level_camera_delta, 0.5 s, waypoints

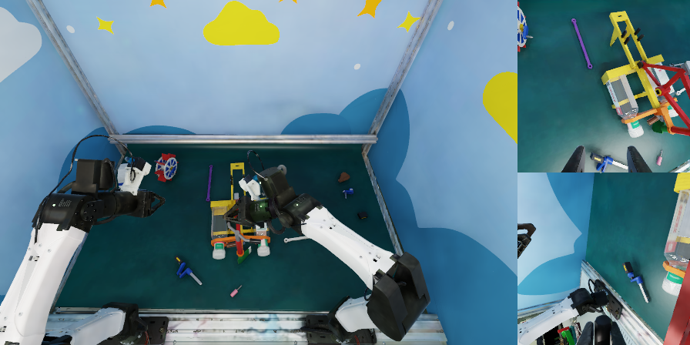R -82 636 345, -86 50 6, 50 85 14, 12. L -285 592 376, 38 75 55, 92 -26 -29, 33. Camera 871, 0 78 63, 100 0 0

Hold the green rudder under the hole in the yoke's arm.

R490501475498452500488 L500500500500500500501
